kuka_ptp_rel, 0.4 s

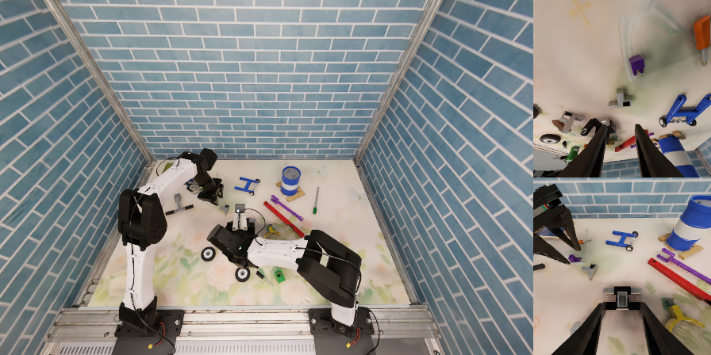R joints 63 109 65 -9 49 45, 309 25 95, 85 1 -53, 1 -100 0, 50. L joints -16 130 114 -72 13 -90, 421 138 78, -2 -24 -97, 95 -29 5, 36. Camera -53 -58 801, 64 -1 -77, -1 -100 1

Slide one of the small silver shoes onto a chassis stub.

R: PTP_REL {A1 0.97, A2 1.26, A3 -0.66, A4 2.23, A5 1.35, A6 0.76}
R: GRIP(47.1)
L: PTP_REL {A1 0.33, A2 1.41, A3 0.71, A4 0.09, A5 0.63, A6 -1.71}
L: GRIP(36.0)
